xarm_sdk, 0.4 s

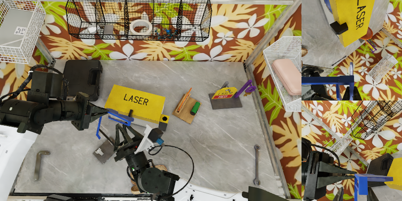R 244 82 303, 88 45 14, 40 -55 -74, 31. L 301 145 295, 28 -70 -65, 78 -23 58, 4. Camera 66 -2 834, 46 -1 -89, 1 -100 1
right.set_servo_cartesian([244.1, 82.0, 303.3, -79.3, -41.6, -69.8])
right.set_gripper_position(287)
left.set_servo_cartesian([300.5, 145.2, 294.5, 138.2, 28.8, 50.0])
left.set_gripper_position(41)

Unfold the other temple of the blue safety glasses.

right.set_servo_cartesian([246.6, 83.2, 304.1, -76.4, -41.2, -73.5])
right.set_gripper_position(274)
left.set_servo_cartesian([300.5, 145.3, 294.6, 138.1, 28.8, 50.0])
left.set_gripper_position(0)
